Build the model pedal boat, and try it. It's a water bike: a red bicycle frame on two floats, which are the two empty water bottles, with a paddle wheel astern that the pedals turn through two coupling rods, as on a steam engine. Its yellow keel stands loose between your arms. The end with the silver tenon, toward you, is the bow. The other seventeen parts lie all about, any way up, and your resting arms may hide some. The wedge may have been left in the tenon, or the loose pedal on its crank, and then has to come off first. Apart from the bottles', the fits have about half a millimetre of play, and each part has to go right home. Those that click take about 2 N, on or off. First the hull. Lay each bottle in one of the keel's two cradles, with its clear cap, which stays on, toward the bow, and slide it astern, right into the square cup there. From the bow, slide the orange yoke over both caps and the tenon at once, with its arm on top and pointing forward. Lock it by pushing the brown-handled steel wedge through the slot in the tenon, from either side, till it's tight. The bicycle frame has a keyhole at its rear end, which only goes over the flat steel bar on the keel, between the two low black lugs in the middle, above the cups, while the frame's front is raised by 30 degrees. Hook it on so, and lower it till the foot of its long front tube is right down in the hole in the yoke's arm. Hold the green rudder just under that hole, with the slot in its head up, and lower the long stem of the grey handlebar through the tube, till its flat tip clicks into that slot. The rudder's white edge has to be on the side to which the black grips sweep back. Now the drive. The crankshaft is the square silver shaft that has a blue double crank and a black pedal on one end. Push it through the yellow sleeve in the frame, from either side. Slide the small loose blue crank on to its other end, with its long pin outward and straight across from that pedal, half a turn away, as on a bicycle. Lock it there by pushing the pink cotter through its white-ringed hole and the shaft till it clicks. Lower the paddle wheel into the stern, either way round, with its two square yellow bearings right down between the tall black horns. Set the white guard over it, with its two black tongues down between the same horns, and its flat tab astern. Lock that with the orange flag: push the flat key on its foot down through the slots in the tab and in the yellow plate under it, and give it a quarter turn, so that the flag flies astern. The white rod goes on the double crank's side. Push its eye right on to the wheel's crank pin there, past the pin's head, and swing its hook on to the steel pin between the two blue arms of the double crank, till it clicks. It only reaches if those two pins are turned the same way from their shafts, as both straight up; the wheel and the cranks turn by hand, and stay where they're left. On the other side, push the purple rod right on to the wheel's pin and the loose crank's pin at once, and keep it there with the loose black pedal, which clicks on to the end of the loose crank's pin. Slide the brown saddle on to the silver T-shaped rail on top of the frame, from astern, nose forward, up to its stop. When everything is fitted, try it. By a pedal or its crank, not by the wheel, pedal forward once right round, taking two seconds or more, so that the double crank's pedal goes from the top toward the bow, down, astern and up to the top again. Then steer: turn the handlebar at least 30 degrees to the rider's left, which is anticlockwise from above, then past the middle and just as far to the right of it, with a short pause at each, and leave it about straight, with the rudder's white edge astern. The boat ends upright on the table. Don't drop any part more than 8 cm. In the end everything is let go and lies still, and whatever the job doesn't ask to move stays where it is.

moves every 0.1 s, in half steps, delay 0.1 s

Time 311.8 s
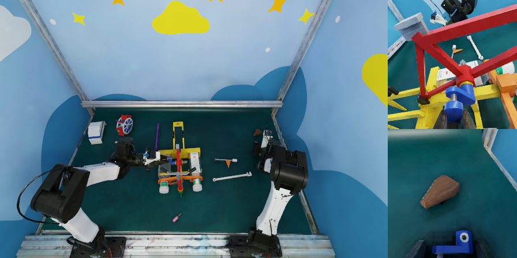C552 R596717397512547587599500486049 L472688355595526515506532405016

R501502497498500501486
R501502497498502501491
R501502497498502501491
R501502496498502501491
R501502496
R501502497
R501502497
R503502497
R501502497
R501502497
R501502497
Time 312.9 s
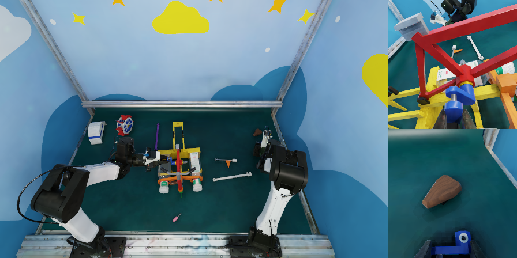C552 R596717397512548587599500487039 L472688355595526515506532405016

R501502497
R501502497
R501502497
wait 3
R487498494492492501490
R477494488484486501490
R458494495477476501490
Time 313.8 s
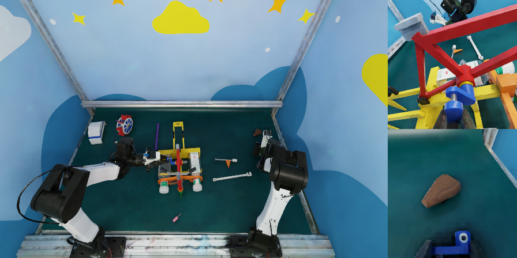C552 R596717396512550586599499486039 L472688355595526515506532405016

R444492503477468501490
R424488512477458501490
R404482515478450503490
R390474511479444507490
